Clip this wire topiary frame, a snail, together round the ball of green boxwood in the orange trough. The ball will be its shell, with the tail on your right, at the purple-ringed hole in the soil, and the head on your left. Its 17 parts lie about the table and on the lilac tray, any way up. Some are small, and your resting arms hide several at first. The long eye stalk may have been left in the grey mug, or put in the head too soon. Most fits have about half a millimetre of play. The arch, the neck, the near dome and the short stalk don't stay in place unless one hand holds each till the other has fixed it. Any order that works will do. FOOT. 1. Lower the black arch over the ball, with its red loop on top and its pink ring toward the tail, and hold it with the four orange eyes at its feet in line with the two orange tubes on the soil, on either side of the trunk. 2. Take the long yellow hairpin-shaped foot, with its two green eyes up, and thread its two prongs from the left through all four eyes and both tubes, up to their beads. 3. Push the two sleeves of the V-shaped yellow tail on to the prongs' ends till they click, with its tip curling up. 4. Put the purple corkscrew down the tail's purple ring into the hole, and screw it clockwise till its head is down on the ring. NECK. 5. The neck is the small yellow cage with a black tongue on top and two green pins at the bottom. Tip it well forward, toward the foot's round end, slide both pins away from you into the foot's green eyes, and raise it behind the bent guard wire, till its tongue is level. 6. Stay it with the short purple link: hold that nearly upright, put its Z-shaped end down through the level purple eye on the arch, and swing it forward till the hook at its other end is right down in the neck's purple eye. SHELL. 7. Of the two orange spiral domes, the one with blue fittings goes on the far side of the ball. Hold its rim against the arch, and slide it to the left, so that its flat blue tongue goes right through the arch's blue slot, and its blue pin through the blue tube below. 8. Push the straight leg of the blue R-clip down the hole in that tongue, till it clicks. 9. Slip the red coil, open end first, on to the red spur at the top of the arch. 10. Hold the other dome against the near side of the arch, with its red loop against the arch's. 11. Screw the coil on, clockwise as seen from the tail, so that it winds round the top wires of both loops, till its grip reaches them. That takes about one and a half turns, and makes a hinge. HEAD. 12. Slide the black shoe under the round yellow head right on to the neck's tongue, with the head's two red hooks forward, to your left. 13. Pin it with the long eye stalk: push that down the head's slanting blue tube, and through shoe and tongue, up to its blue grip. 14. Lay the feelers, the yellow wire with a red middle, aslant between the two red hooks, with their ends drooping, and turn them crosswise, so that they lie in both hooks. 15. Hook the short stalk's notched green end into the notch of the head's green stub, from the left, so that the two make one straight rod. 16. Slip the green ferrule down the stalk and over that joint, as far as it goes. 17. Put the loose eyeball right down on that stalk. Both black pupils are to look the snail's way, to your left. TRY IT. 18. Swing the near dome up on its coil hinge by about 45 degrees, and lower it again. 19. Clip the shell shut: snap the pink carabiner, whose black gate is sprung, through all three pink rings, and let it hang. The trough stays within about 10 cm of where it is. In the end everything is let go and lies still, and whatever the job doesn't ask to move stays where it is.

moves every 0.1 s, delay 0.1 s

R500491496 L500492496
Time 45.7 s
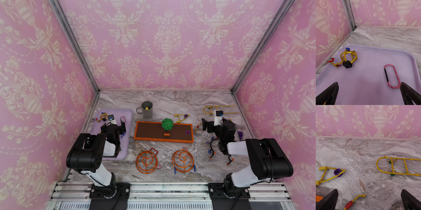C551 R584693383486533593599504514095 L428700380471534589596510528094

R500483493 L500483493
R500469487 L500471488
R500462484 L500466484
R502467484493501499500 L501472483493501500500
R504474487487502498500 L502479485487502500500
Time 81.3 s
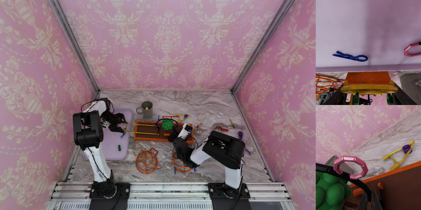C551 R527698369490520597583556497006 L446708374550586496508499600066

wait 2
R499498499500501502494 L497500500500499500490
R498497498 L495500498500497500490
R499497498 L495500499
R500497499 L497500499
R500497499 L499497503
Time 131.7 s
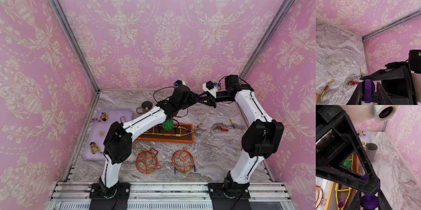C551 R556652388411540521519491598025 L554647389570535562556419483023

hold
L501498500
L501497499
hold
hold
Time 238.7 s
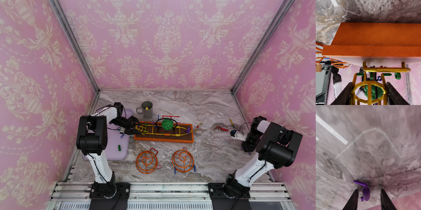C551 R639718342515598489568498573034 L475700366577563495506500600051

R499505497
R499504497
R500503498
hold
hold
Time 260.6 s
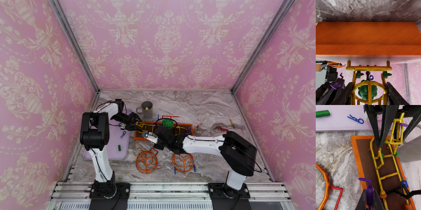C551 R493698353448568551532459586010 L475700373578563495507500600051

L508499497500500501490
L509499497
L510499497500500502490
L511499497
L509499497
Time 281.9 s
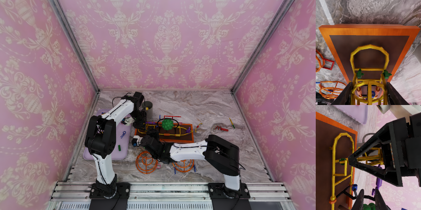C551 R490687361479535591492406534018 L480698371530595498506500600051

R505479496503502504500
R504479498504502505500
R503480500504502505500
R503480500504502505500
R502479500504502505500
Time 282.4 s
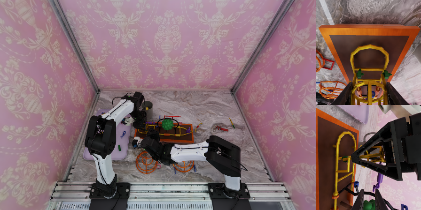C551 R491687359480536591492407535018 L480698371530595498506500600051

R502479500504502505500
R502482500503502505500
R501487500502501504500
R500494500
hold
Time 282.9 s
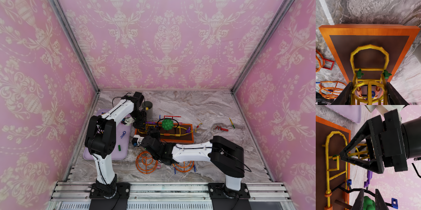C551 R491682360480532593496405532018 L480698371530595498506500600051

R499502500
R499502500
R499502500
R499502500
R499502500
R499502500
hold
R499502500
hold
R500489507497496502500 L500500500500500500514
R502477513495493505500 L500500500500500500514
R504453517492485510500 L495488501500500500513
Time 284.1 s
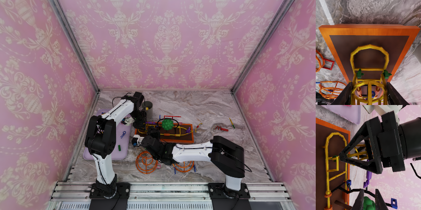C551 R491681360478533592497406533018 L480698372530595499506499600057

R508431521491481514500 L491476499
R511417514491475516500 L488464498
R510415504492471515500 L485457496
R520430495494471509500 L501450489505506499500
R529445492495473503500 L518444483513511498500
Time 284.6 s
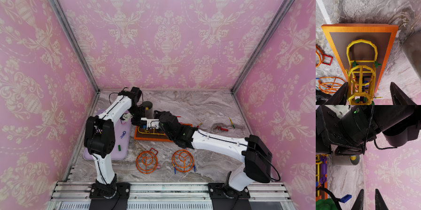C551 R498653369455532583510409541018 L478689375530595502505496600063

R544479501494483490500 L535436474522517496500
R554503512494491481500 L547427471529521493500
R561522516494497475500 L546427467531521491494
R567532515493500472500 L542432468531519490494
R572530508492501472500 L537436466530518489494
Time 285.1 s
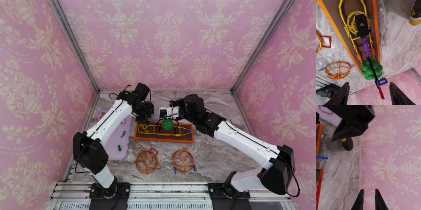C551 R520645376452542577498412547018 L493666365540589521526467591060

R575527502491501472500 L535435464530518487500
R577527495489501473500 L529433460530517485500
R577528489487500473500 L526430458530517483500
R576528481485500475500 L520429455530516482500
R575528474483499476500 L516429453529516480500
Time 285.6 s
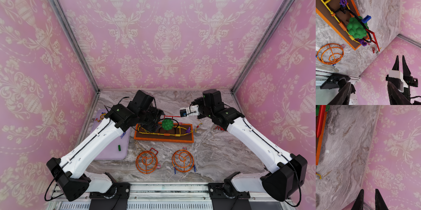C551 R552653380476561575477421557018 L506642347561570537536434566056

R570527467481498479500 L516455458525521491500
R566527461479497481500 L518478463522525502500
R550524462481496485500 L522511475517529516493
R536521464483495489500 L522531481513531525492
R517515473487494493500 L517539481511533528493
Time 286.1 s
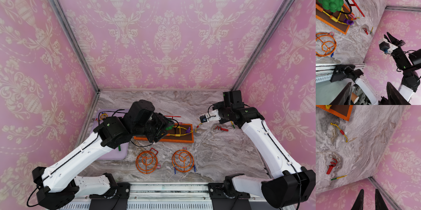C551 R581659371497577564466439572018 L514634331573561532551421536051

R506512480490494496500 L512540476509537528500
R501510486493494498500 L506538471508540527500
R500507489494495500500 L503536469506542526500
R499506491495496500500 L500535466503543524495
R499506491495497500500 L497534464501544523495
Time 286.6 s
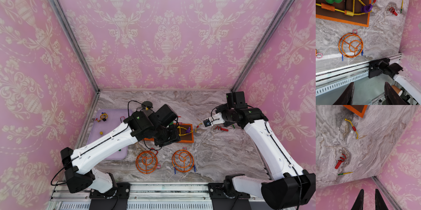C551 R583661367499581559461445574018 L521654325552585509585448501045

R499504493497498500500 L498534465498544522500
R499503495 L500535467497544521500
R500501498 L516541481500533518495
L529547493504523515495
L540551503508513512493
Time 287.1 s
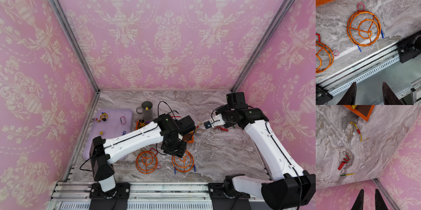C551 R583662365497583556459448575018 L525672315522597488588475459039

L545553510512507510495
L544551511514504507495
L542549510515501505500
L533538508513500503500
L527528508511499501500
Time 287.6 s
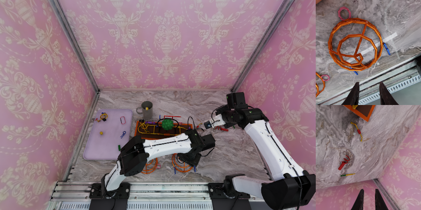C551 R583663365497583556459448575018 L539696316505600497585494448031

L517511507508498499500
L510500506506498498500
L505494504504498498500
L504493502502499498500
L503493501
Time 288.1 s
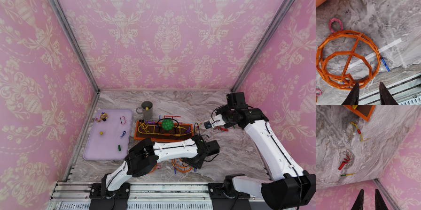C551 R583663365497583556459448575018 L545705317503600506585500448031

L503493500
L502494500
L501495500
L500497499
L499497499
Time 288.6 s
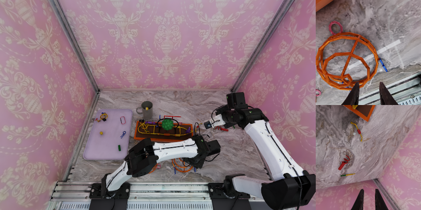C551 R583663365497583556459448575018 L546704318505600506586499448031

L498498499
L498498499
L498498500
L498498500
L499498500
L499498500
L499498500
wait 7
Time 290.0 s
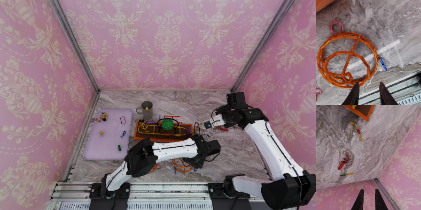C551 R583662366497583556459448575018 L546703317505600507586499448031

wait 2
L500509502
L500515503
L501518504500499500500
L503518504
L505513505
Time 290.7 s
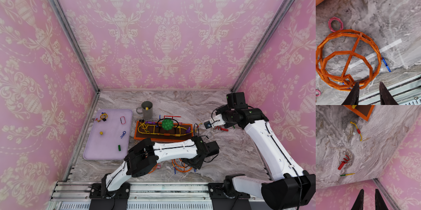C551 R583662366497583556459448575018 L545705317503600506586501448031

L505514505
L504515505
L503517505
L502519505
L502519505
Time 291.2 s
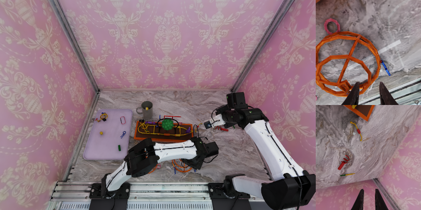C551 R583662366497583556459448575018 L546708317505600507586499448031

L501519505
L501517504
L502515504
L501515504
L501515503
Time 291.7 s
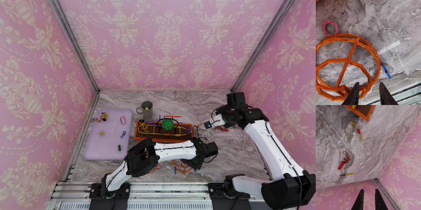C551 R583662366497583556459448575018 L546709318506600507586498448031

L500515503
L500514503
L499510502
L500505501
hold
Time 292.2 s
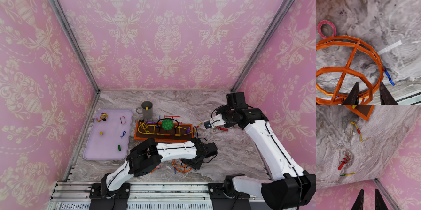C551 R583662366497583556459448575018 L546713319504600506586500449031

hold
hold
hold
L500499499500500500470
L500499499500500500470
L500499499500500500490
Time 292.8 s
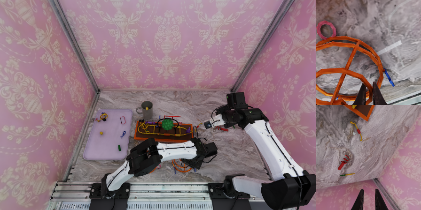C551 R583662366497583556459448575018 L546713319504600506586500449011

hold
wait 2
L499490498
L499481497500501501496
L499473497
L501467499
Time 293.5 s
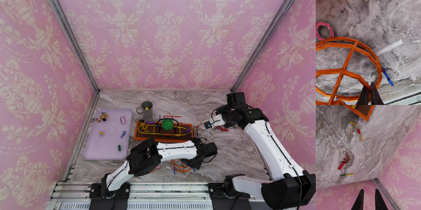C551 R583662366497583556459448575018 L546712319503600506586501449005

L500474499
L498482498
L498487498
L500487499
L502486499
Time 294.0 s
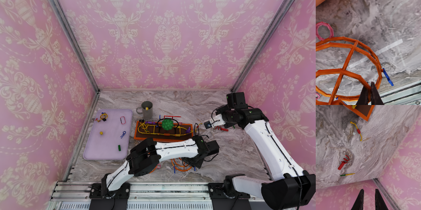C551 R583662366497583556459448575018 L545708318501600506586502449005

L503487500
L504488500501500497496
L503490500
L502492500
L501496500
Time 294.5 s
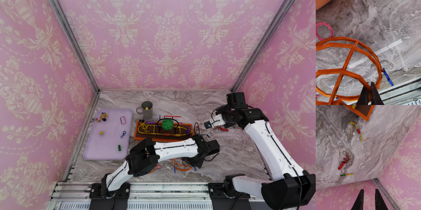C551 R583662366497583556459448575018 L546705318503600506586501449005

hold
hold
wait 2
L493491500498510499496
L485481499497520497496
L476470496495531495496
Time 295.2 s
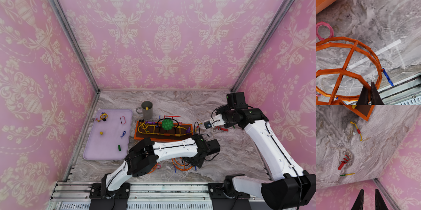C551 R583662366497583556459448575018 L545703318504600506584500445005

L471464493494539493496
L469465492494544492496
L468471488495547492496
L467477484495548492496
L467479482496549491496
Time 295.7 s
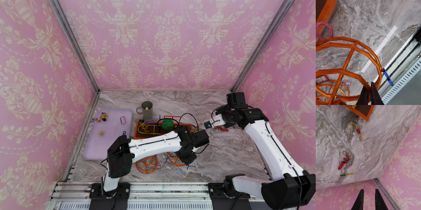C551 R583662366497583556459448575018 L534686317516599500550492414005

R485501497499494500500 L469484485497548487496
R469502494499489500500 L471488489498548484496
R447504485499480500500 L474500498496546480496
R433505478498474499500 L479507505494545476496
R428506469498471499500 L483514511495543471496
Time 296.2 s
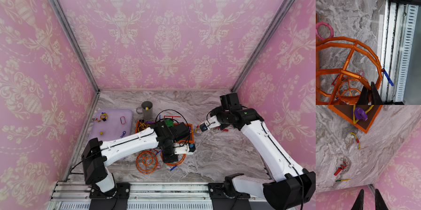C551 R572663363490583554449449569018 L517680315526596487498487401005

R428504463499470499500 L486515512496542465496
R431505454499470499500 L489510511501539459496
R434505449499470499500 L491504510505536455496
R443503446500471499500 L496498507508531456496
R450502445500473499500 L499494504510526459496
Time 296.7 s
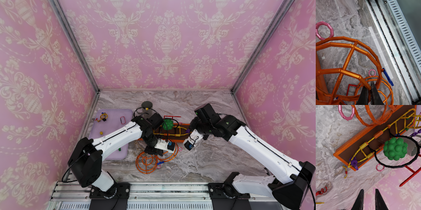C551 R541666346469585543423451541018 L505687323547583471458493410005

R464501454500479499500 L506492500507519469496
R475499463501484500500 L509492497504513478496
R489499480501491500500 L511492495501509485496
R497498490501496500500 L509494495498505489496
R500496496 L507495494496503491496
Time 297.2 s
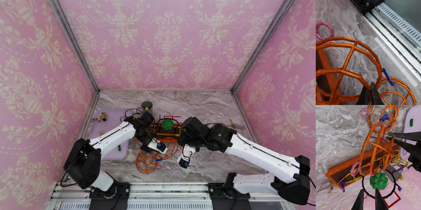C551 R528668331460586533414453520018 L504686325561573469443514419005

R501496497 L507496495496502492496
R500496497 L506497495496502493496
R500496497 L504498496496501495496
R501496497 L503498497497500497496
R501497498 L501500499497500498496
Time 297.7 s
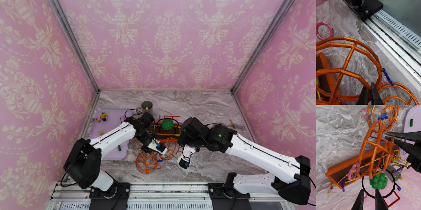C551 R528668331460586533414453520018 L505685324564569467442516421005

hold
hold
L500503500
L500503500
hold
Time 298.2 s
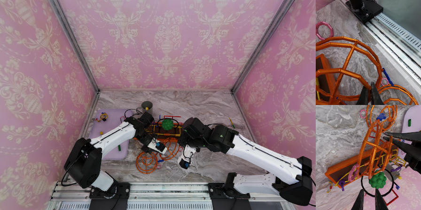C551 R528667330459585534415451519018 L506685323566566465442516420005

hold
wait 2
R496508502
R493513504
R490517506
R488515507
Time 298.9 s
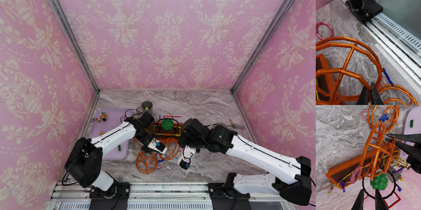C551 R528668330460586533414452519018 L506685323566566465442515420005

R488511508
R490508508501500503500
R491507508501501503500
R492508507
R491509507
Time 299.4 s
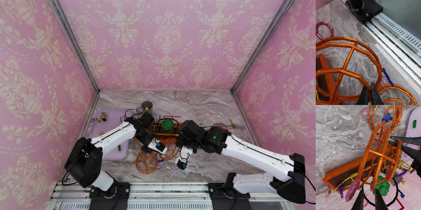C551 R526674331460586533414453519018 L506685323566566465442515420005

R492508507
R493506506
R494503504
R495502504
R496502503
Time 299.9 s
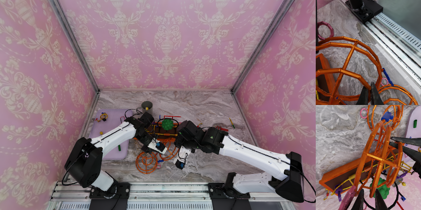C551 R524675332460585533414452519018 L506685323566566465442515420005

R497502503
R497502503
R497502502
R498502502
hold
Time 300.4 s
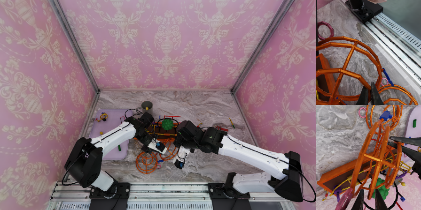C551 R524676333459585534414452519018 L506685323566566465442515420005

hold
hold
R500500499500500500483
R500500499500500500483
R500499499500500500495
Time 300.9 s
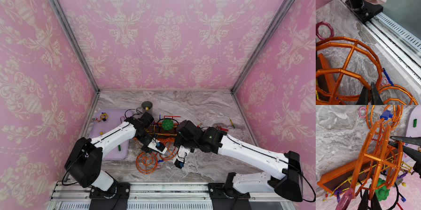C551 R524676333459585533415452519005 L506685324566567465442515420005

R500499499500500500495
R500499499500500500495
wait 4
L500499500500500500514
L500499500500500500509
L500499500500500500506
hold
hold
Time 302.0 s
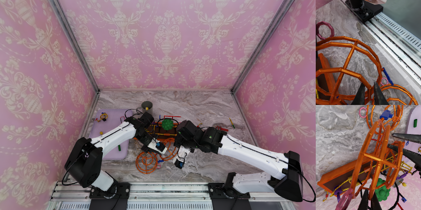C551 R524676333460585533415452519005 L506685324566567465442515420014

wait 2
R499498501 L492493503
L485486507
L481482509
L479482507
L485490500
